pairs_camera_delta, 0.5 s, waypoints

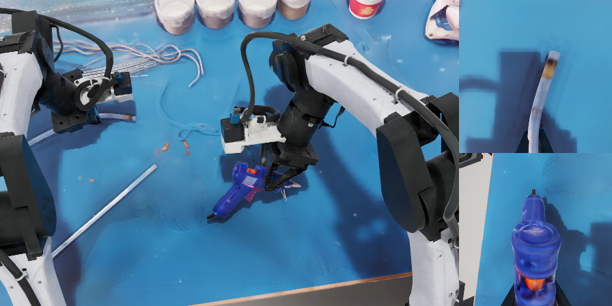R 62 42 874, -39 77 51, -22 -62 76, 25. L -245 -64 978, 30 28 91, 23 91 -35, 7. Camera 904, -2 -36 -93

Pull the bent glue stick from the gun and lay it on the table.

R: rotation rx=+0.0 ry=+0.1 rz=+0.0 grip=-25 | L: position x=+3 y=+3 z=+11 rotation rx=-0.7 ry=+1.9 rz=-0.1 grip=-7
